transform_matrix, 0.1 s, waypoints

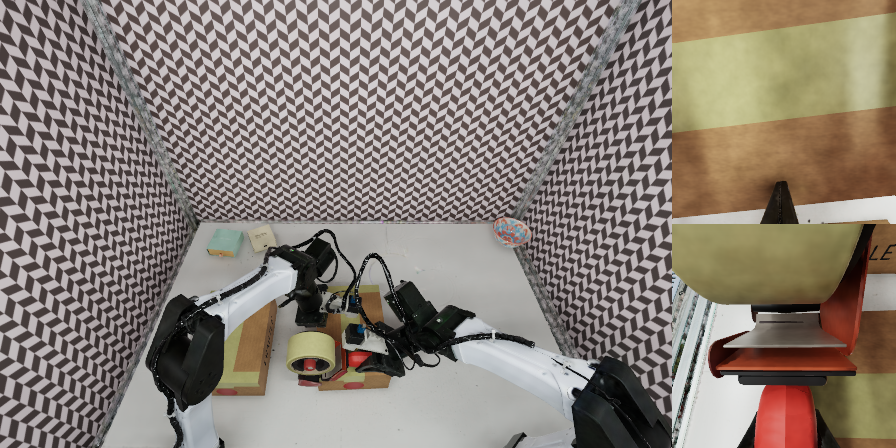R 191 -9 131, -9 71 -70, 100 6 -7, 27. L 300 83 104, -2 -23 -97, -100 7 1, 0. Camera -91 28 856, 70 3 -72, 2 -100 -1
right matrix: 0.011 0.996 -0.092 0.191 0.702 0.058 0.710 -0.009 0.712 -0.072 -0.698 0.131; gripper: 0.027
left matrix: -0.067 -0.997 -0.024 0.300 -0.971 0.071 -0.226 0.083 0.228 0.008 -0.974 0.104; gripper: 0.000

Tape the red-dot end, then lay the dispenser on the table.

right matrix: 0.048 0.996 -0.079 0.182 0.736 0.018 0.677 -0.079 0.675 -0.091 -0.732 0.121; gripper: 0.000
left matrix: -0.061 -0.997 -0.043 0.299 -0.974 0.069 -0.214 0.085 0.216 0.029 -0.976 0.093; gripper: 0.001
